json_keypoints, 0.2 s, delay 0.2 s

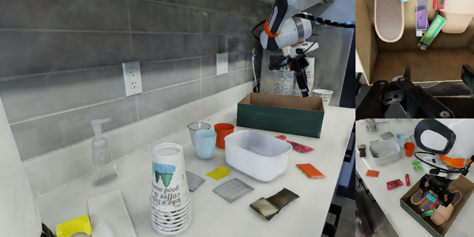R 471 -459 153, -29 -17 -94, 38 -92 5, 68. Camera 84 534 373, 75 -58 -32, -62 -79 -4
{"arm": {"points": [506.0, -438.0, 265.8, 454.2, -418.2, 150.6, 487.5, -499.7, 155.3]}}

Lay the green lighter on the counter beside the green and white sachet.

{"arm": {"points": [512.4, -459.9, 247.1, 484.3, -438.4, 127.9, 494.2, -502.3, 131.7]}}
